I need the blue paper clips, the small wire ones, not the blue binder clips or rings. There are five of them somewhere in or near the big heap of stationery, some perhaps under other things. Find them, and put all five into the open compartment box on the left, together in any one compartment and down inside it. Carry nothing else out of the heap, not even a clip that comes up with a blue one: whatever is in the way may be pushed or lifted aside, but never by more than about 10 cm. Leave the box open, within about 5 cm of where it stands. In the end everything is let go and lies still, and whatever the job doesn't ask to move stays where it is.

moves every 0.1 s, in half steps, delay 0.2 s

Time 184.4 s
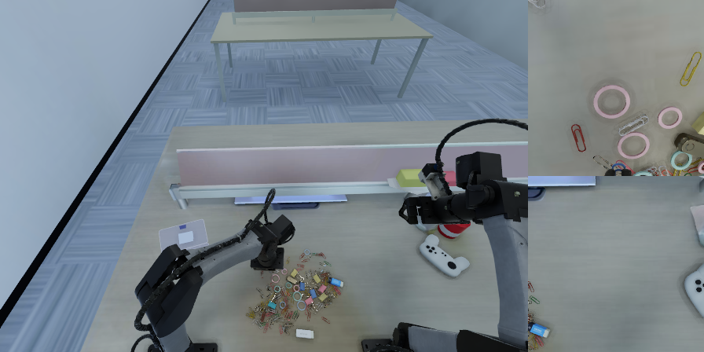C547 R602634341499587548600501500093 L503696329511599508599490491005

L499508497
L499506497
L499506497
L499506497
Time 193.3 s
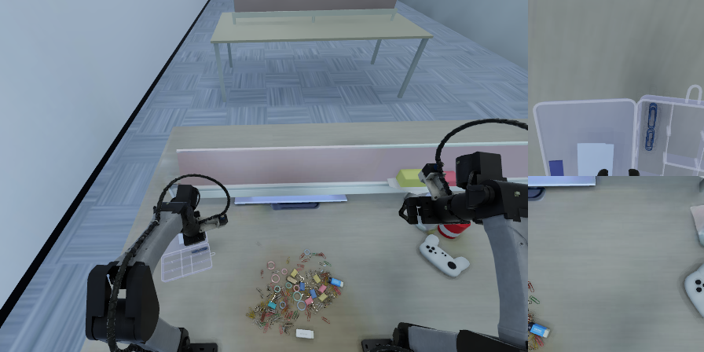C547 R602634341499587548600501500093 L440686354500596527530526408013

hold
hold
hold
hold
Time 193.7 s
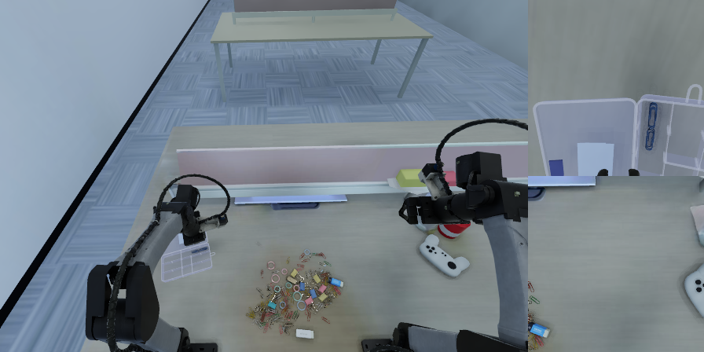C547 R602634341499587548600501500093 L440686354500596527530526408013

hold
hold
hold
hold
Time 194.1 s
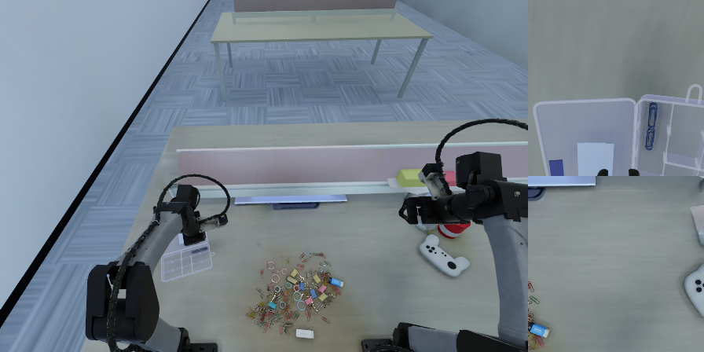C547 R602634341499587548600501500093 L440686354500596527530526408013

done
